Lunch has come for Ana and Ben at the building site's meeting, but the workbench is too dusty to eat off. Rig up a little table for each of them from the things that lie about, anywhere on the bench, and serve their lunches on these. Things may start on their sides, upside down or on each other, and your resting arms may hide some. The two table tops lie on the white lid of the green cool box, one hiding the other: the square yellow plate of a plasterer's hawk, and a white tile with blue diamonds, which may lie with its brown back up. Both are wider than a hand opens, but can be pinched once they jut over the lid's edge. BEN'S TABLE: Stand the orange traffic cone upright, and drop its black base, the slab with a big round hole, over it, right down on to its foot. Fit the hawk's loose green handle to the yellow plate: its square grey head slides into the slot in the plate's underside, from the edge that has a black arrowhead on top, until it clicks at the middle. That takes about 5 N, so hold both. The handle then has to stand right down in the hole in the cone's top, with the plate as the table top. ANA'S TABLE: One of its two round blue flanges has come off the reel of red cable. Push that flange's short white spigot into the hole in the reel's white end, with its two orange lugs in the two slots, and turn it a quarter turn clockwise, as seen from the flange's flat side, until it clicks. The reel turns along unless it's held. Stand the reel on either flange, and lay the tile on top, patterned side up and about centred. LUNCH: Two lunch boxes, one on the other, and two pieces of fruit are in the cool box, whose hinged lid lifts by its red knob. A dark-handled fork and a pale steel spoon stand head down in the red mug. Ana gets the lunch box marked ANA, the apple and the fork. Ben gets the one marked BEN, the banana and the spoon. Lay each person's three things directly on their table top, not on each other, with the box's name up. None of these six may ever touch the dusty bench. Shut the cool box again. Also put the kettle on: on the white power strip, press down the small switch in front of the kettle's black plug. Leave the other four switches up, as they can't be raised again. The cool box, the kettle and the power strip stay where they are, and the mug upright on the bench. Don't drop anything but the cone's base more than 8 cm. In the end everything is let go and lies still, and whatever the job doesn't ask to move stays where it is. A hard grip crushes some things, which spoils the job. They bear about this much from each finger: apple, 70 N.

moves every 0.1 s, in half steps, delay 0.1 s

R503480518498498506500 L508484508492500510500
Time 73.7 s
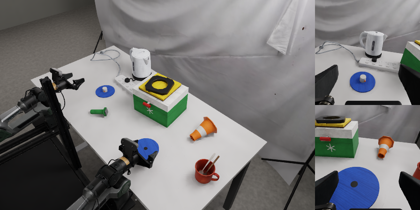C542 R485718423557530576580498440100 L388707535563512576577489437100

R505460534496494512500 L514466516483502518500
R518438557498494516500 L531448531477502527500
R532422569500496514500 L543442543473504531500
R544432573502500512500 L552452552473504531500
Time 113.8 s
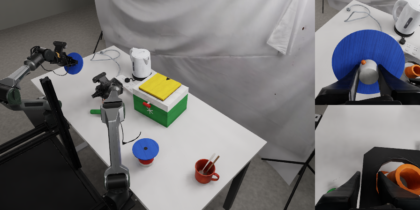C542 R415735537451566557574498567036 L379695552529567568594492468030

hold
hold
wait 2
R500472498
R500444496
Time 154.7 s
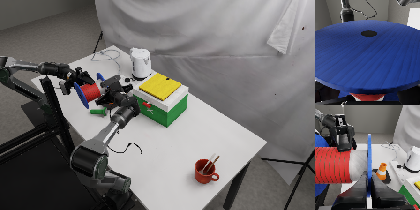C542 R444674464452535580583490554005 L431677466577507436502599513074

R536546491483518465496 L542562491550502504490
R536542489483520465496 L542558491550502502490
R526526495489516478496 L530534497534500499490
R516510498496510490496 L516514500518500499490
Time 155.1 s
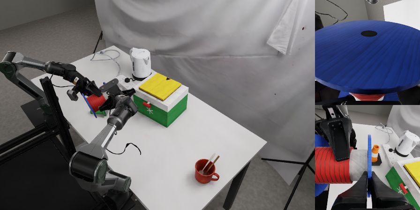C542 R449682462467552579585479549005 L437688464574526438499593538074

R508496504 L508500504506498498490
R506492504 L506494504
R504494504502502500518 L506494504
R504494504502502500518 L506494504
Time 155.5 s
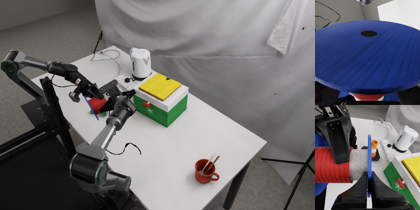C542 R449683461468552579585479549009 L438689464574527439499592539074

R504494504502502500513 L504494504
R508494504
R508494504
R508494504
R500478510508496510500 L486476504484500498490
R490462516513488520500 L474456507468498497490
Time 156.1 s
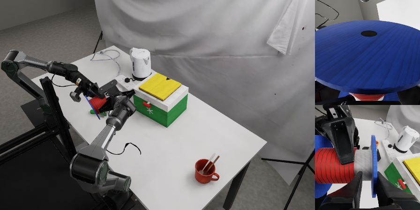C542 R448682462466551579585480549021 L439688465576527440499592540074

R477452517517482529500 L462440507456498495490
R469454517517480531500 L454434505450498494490
R468458515517482533500 L452436503448500494490
R468458515517484533500 L452436503448500494490
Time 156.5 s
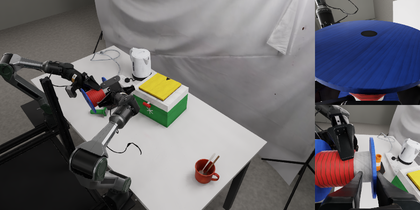C542 R444673465453535581584490553021 L434678467579510439501598518074

R468460513517486535500 L452436503448500494490
R468466511515488536500 L454436503448502494490
R478484507509492524500 L466458499462504497490
R488498504504496512500 L478480495478504499490
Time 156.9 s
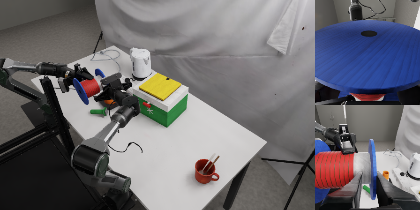C542 R440665467444517581582501557021 L428668469580492441505600493074

R494508502 L486496494490504500490
R498512502 L490502494494504502490
R498512502498498498478 L492504496496504502490
R500512502498498498478 L492504496
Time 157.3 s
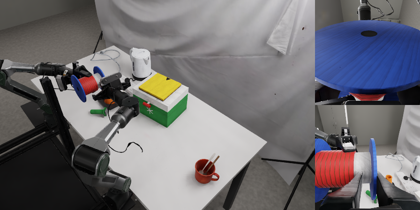C542 R440665467444515581582502557009 L427667468579490440505599490074

R496510500498496498491 L496504498
R496510500498498500495
R498508500498498500495
R498506500500498500495
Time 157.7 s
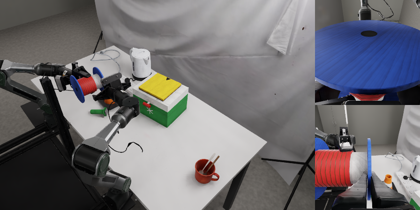C542 R439666467443516581582502557005 L426667468579490440504599489074

R508518496494502486495 L512520496514500500490
R518532493489504474495 L524540493530502503490
R528544489483508463495 L534554493544502503490
R534548487481510459495 L540562491550504504490
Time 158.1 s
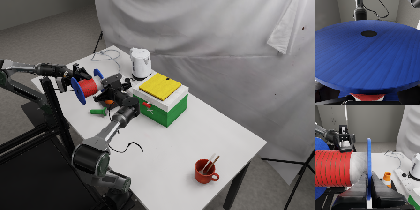C542 R441670466445524580582497557005 L428673467578498438502600499074

R534544487483514461495 L540554491548504501490
R532534487487514468496 L536542493542502499490
R526526489489514474496 L532530495536502497490
R518512493494510484496 L524514497524500497490
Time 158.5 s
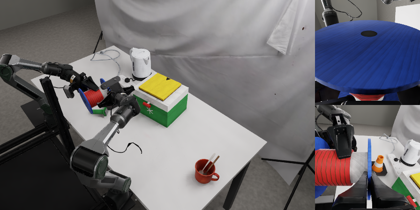C542 R445677464455541580584487553005 L434683466576515437498598521074

R516508492496510486496 L520510499520500497490
R514506492496508488496 L518508499518500497490
R512508492496508488496 L518508499520500495490
R512508492496508488496 L518508501518500495490
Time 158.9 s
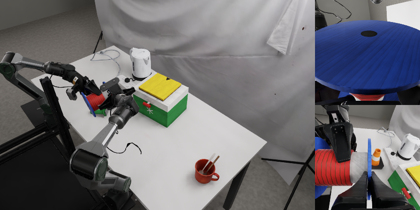C542 R447680463460546579584484552005 L436686465575522438497595530074

R512506492496508488496 L518506501518500495490
R512506492496508490496 L518506501516500496490
R512506492496508490496 L518506501516500496490
R510504494498508492496 L514500502514500496490
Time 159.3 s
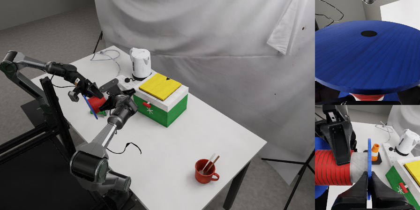C542 R448682463465550579585481550005 L437689465574526439497593536074

R508498496500506494496 L512496502510498494490
R506496496 L510492504506498494490
R506496496 L508490502504498494490
R504494496 L508488502504498496490
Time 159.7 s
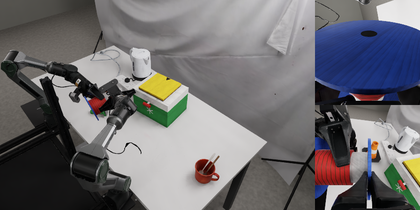C542 R448682462466552579585480549005 L438690464574528439497592539074

R504494496 L508488504504498496490
R504496498 L506490504
L504492504
L504494502
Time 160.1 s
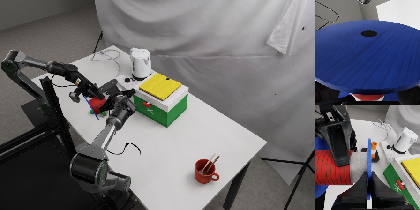C542 R449682462468551580585478548005 L438689464574528439498592540074

L502494502
L502496500
hold
hold
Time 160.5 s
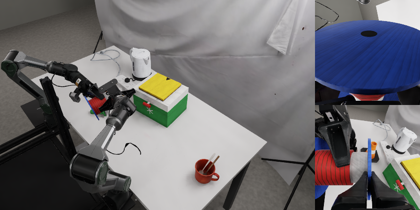C542 R449682462468551580585478548005 L438689464574528439499591541074

L500496502
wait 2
R500498502492502496496
R498494504482504491496
R494492506476506489496
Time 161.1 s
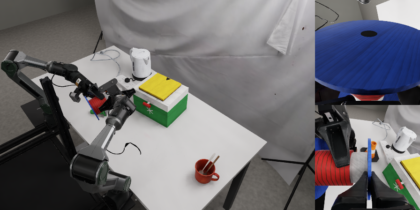C542 R449680462470553579585477547005 L438688464575528439499591541074

R492492506474506487496
R494496506474506487496 L500506502
R494498504474506489496 L500506502
R496500502482504493496 L500506502
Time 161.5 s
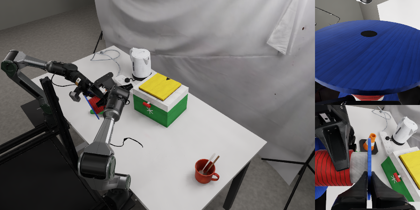C542 R448679463478565573585477547005 L439688464575527439500591541074

R496502500490502498496 L500506500
R496506502 L500506500
R496506502 L498506500
R496506502 L500506500
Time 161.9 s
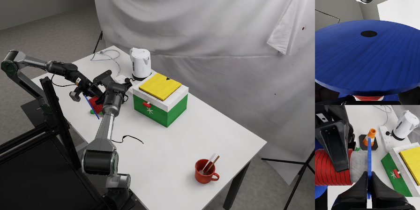C542 R448679463480568571585477546005 L439688464575527439500591540074

R496504502 L500504500
R496502502
hold
hold
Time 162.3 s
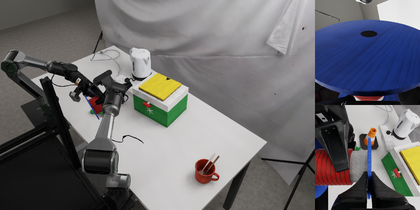C542 R448679463480569570585477547005 L438688464575527439499592540074

hold
R498500500500498500520
R498500500500498500520
R498498500500498500514
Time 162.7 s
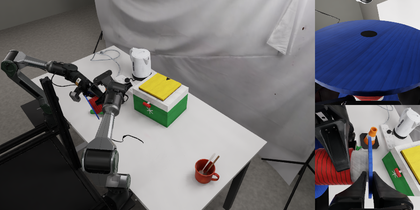C542 R448682463479571567585480548022 L439688465576528441498591540074

R500490502 L496500494
R500488502506500498500 L496500492
R500488502506500498500 L496500492
R504474486 L496500494
R511462472 L496500496
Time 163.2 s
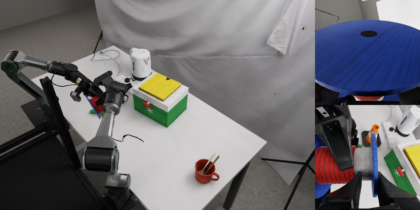C542 R448681463479571567585480548023 L439688466576528441498591540074

R513454460 L496500496
R515454456 L498500496
R509470468 L510510494492498508490
R505484482 L524522493484494514490
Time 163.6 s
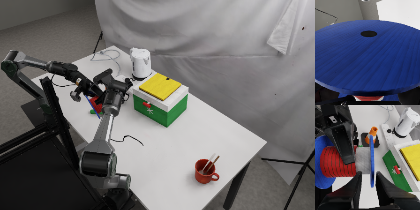C542 R449674457479570568585479548023 L439688465576528441498592540074

R502494492 L538536493473488523490
R504496496 L548548497469482529490
R504496496 L552558500469480533490
R504496496 L554562500469478535490
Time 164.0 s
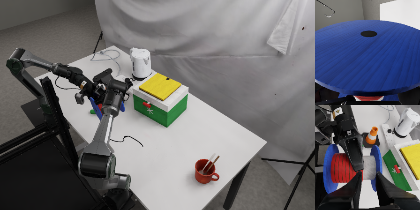C542 R450674457479570568585479548023 L446695463576529441483595524074

R502496496 L556558500469476535490
R502496498 L560552500469476533490
L566544500467474531490
L570538498467474529490
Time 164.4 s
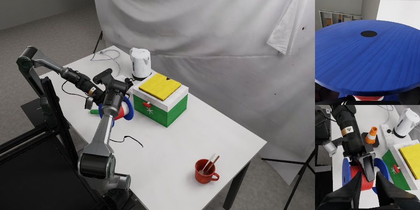C542 R450674456479570568585479548023 L455705463577534446463593505074

L574534498465472527490
L578532498465472525490
L580530498465470523490
L582530496465470521490
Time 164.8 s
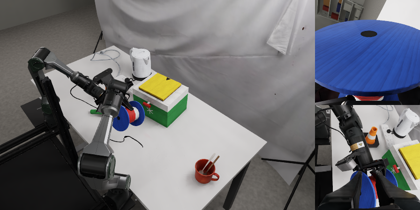C542 R450674456479570568585479548023 L468711463580536452451585481074

L584528495463470519490
L584526495463470519490
L556516496474480511490
L556514496474480511490
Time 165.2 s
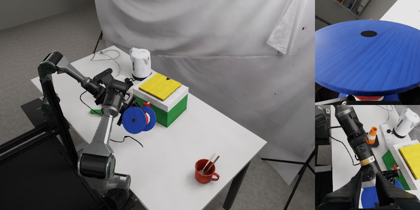C542 R450674456479570568585479548023 L481717462584537459447574458074

L564516492470480509490
L550510494476484507490
L554514494474482507490
L562516492470478509490
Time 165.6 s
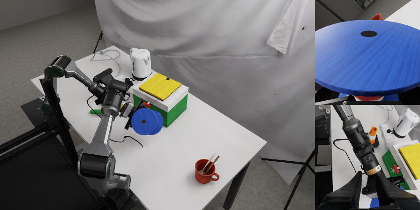C542 R450674456479570568585479548023 L489721462586536463449565444074

L576520488462474509490
L578524488460474509490
L576524488458474509490
L574522488458474507490
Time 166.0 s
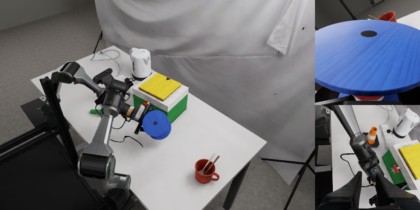C542 R450674456479570568585479548023 L502727460589535470456548424074

L572522486458474505490
L568522486458474505490
L564522486456476503490
L562522486456476503490
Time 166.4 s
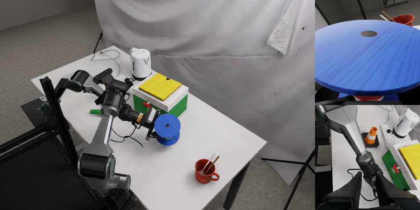C542 R450674456479570568585479548023 L513734459592533477468527409074

L558522486456478501490
L552520486458480501490
L534508489472486499490
L522510493482492497490
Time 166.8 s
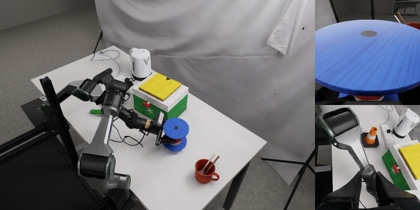C542 R450674456479570568585479548023 L522741457594531482480505402074

L514512492490496498490
L512512492492498496490
L510508492494498494490
L508496494496500494490
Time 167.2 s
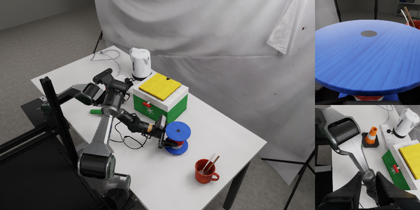C542 R450674456479570568585479548023 L523748457593532483482500402074

L508488494498500492490
L506486494498500492490
L506492496500502492490
L504496496500502492490
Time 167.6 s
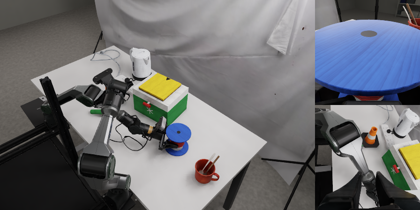C542 R450674456479570568585479548023 L524749457594531484483498401074

L502502494500502494490
L502500496
L502498496
L500498496
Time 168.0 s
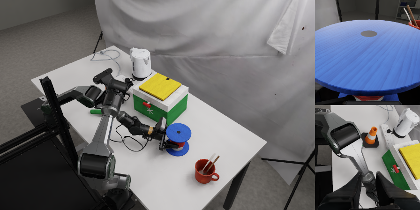C542 R450674456479570568585479548023 L524749457594529484484497401074

L500498496
L500498496
L500498496
L500498496
hold
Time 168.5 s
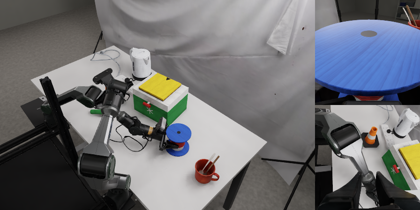C542 R450674456479570568585479548023 L524749456594529483483498401074

hold
hold
R517510523498506500540 L500498500500500498519
R537518545496512500540 L500498500500500498519
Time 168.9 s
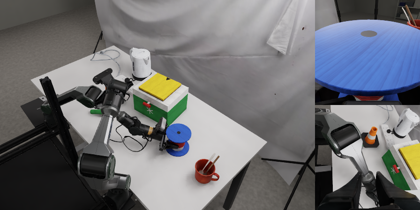C542 R450674456480570568585479547037 L524749456594528483483498402079

R535518545496512500538 L500500500500500500513
R542522553496514498519 L478498503
R550532562494516498507 L458496507
R562532568496520498500 L442490508
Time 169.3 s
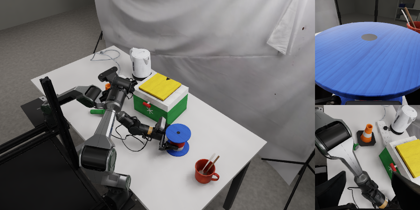C542 R456677464484572567588480543075 L522748457595528483483498401092

R547524549496516498500 L458492505
R549522549496516498500 L454488507498498502500
R554524554496518500500 L444486512
R564530564496522500500 L431482518496496504500
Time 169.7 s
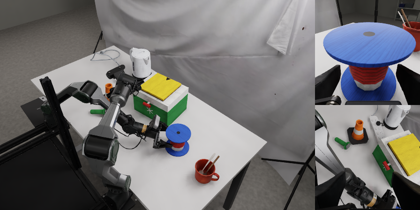C542 R463681472489574567591481536075 L514745458595528483483498401092

R570534566496524500500 L437476528488490506500
R570532566496526502500 L447472536482484507500
R572530566498526502500 L453470545476480509500
R551520546500520500500 L467482533484486508500
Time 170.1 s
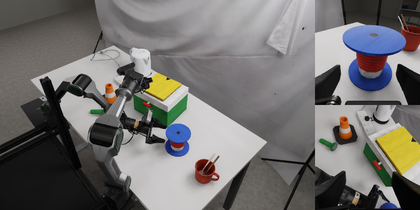C542 R473686482496576565595483525075 L506739462595529487489490401092

R551520546500520502500 L467482537482486507500
R557520550500522502500 L461480543480484509500
R566524560500526504500 L452474551476480511500
R572526564500528504500 L450470557474478509463
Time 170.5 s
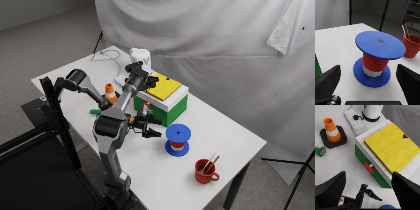C542 R481689490501576565598485515075 L500733467595529491497480402092

R572526564502530504500 L448472558474478511463
R572526564502530506500 L448474558474478511477
R572524566504532506500 L446476556472478511495
R572524566506532508500 L444474556472480509500
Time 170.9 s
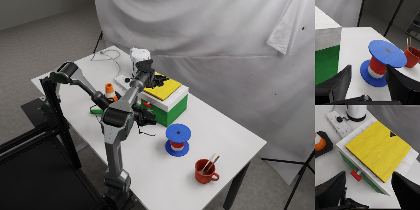C542 R491693501509576564599489500075 L493725474595530497508466406055

R570524564508532508500 L444474554472480507500
R570524562508532508500 L440472554470480507500
R570524564510534508500 L438470554468480507500
R562520556510530508500 L443476548472482507500
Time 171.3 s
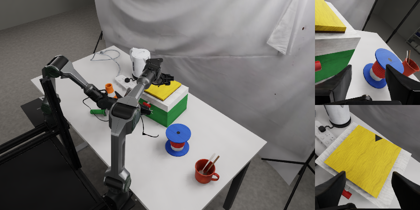C542 R502697511516575564598494482075 L485717482595530503518451415055

R560520556512530508500 L441476548470484505500
R560518556512532508500 L437476548470484505500
R555516550512530508500 L441480544470486503500
R553518548514530510500 L439476540470486503500
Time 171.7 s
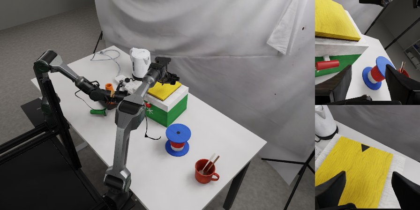C542 R510701520522573565594501466075 L477709489596529506524437426055

R553518550516530510500 L435476542468486501500
R549516545514528508500 L441480536472488503500
R549518543516528508500 L439480536470486501500
R549520543518528511500 L433478534468488499500
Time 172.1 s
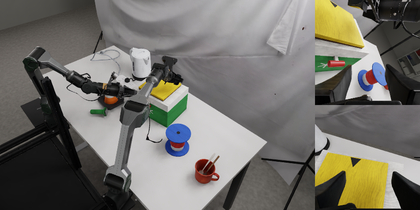C542 R517704528528570566588510453075 L468701495596527509526425439055

R543516537516526508500 L437484532470488499500
R539516533514522508500 L435484530468490499500
R537514529514520506500 L433482528468490497500
R531512523512518504500 L437486524472492499500
